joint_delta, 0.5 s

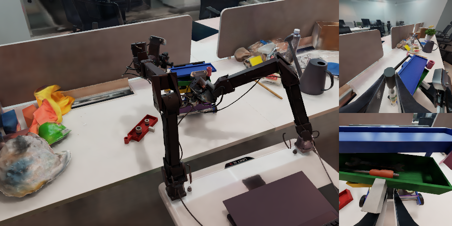R joints 58 114 85 -16 56 40, 392 26 154, 89 -13 -43, -15 -99 0, 12. L joints -4 98 85 -5 52 15, 476 138 315, 52 -83 -20, -84 -54 2, 20. Camera -663 619 930, 73 -32 -60, -40 -92 0

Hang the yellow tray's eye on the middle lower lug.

R501505507498495498488 L500499499506500498485
